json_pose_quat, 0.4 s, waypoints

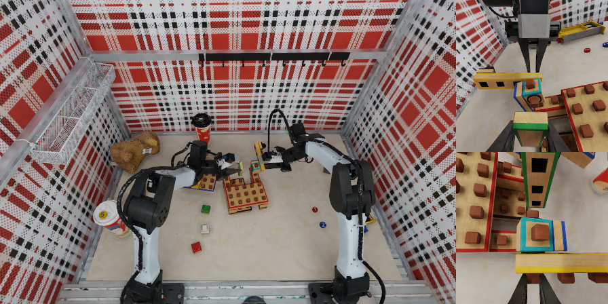R 462 -109 101, 11 68 -73, 94 17 30, 13. L 436 16 135, 22 -93 -29, -94 -13 -30, 31. Camera -122 57 899, 64 0 -77, -1 -100 -1
{"right": {"position": [0.462, -0.109, 0.101], "rotation": [0.171, -0.555, -0.746, -0.326], "gripper": 0.013}, "left": {"position": [0.436, 0.016, 0.135], "rotation": [0.290, 0.542, -0.594, 0.519], "gripper": 0.031}}

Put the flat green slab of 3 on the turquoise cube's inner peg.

{"right": {"position": [0.464, -0.112, 0.101], "rotation": [0.175, -0.554, -0.747, -0.324], "gripper": 0.000}, "left": {"position": [0.449, 0.021, 0.126], "rotation": [0.275, 0.562, -0.585, 0.517], "gripper": 0.018}}
